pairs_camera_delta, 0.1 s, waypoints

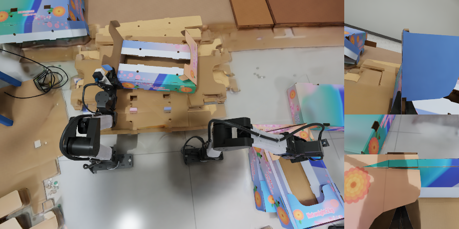R 572 156 877, 67 11 74, 21 92 -32, 0. L -284 -211 920, 2 -97 23, 96 -5 -27, 3. Camera 1017, 3 -36 -93

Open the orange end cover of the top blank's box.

R: position x=+6 y=-3 z=-6 rotation rx=-0.1 ry=+0.2 rz=+0.0 | L: position x=-1 y=+0 z=-1 rotation rx=+0.2 ry=+0.2 rz=-0.3 grip=-3
